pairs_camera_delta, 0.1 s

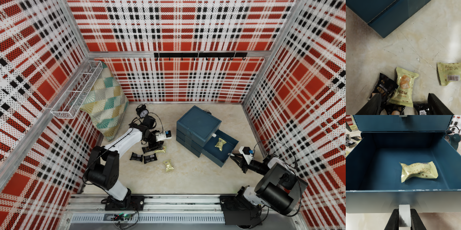R 351 240 819, -70 -23 67, 66 -57 49, 13. L -76 179 884, 47 45 76, 16 81 -57, 60. Camera 895, 0 -64 -77

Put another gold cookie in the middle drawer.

R: position x=+0 y=+0 z=+0 rotation rx=+0.1 ry=+0.0 rz=-0.1 grip=-13 | L: position x=-12 y=+10 z=+0 rotation rx=-3.6 ry=+6.2 rz=+4.6 grip=+1
